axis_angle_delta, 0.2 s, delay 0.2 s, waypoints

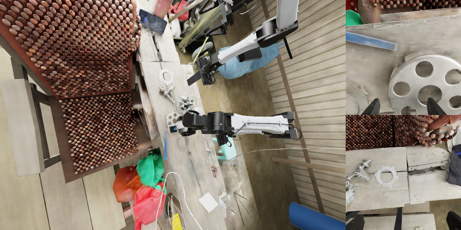R 274 -276 307, 49 0 -87, -1 -100 -1, 95. L 358 111 45, 20 -1 -98, -5 -100 0, 56. Camera 653 65 589, -45 -4 -89, -87 23 43

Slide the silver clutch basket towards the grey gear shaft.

left position: 0.1 0.0 -0.7; rotation: -0.29 -0.95 -0.11 0.4; gripper: 5.6
